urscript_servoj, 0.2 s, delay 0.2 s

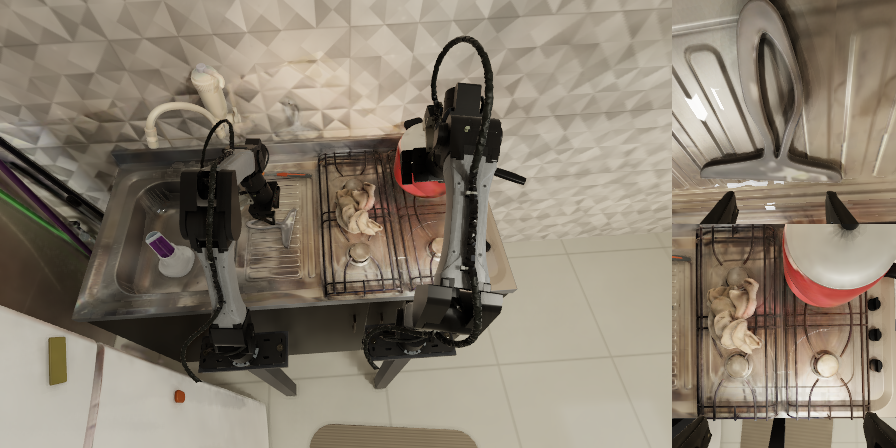R joints -12 77 97 -84 -7 -11, 274 -237 344, 45 2 -89, 1 -100 -2, 93. L joints -5 121 86 -57 10 -86, 379 137 58, -5 -17 -98, 99 -16 -2, 54. Camera -186 -29 945, 50 -1 -86, -6 -100 -2
servoj([-0.2111, 1.3448, 1.6938, -1.4654, -0.1167, -0.1847]) # right
rq_move(0) # right
servoj([-0.0851, 2.1131, 1.5000, -0.9907, 0.1778, -1.4994]) # left
rq_move(106) # left

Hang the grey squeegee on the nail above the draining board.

servoj([-0.0861, 2.1250, 1.4424, -0.9162, 0.1797, -1.4981]) # left
rq_move(109) # left
